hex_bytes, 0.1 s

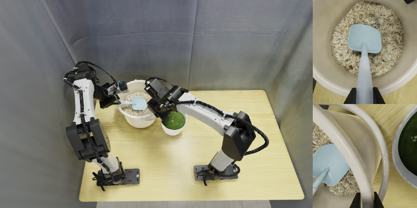R -23 768 415, -31 91 27, 67 41 -62, 15. L -191 733 452, 50 85 20, 26 8 -96, 21. Camera 941, -1 86 51, 100 1 0

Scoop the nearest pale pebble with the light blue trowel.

800800800800800800E2480F7FF81E80180C80BFFF
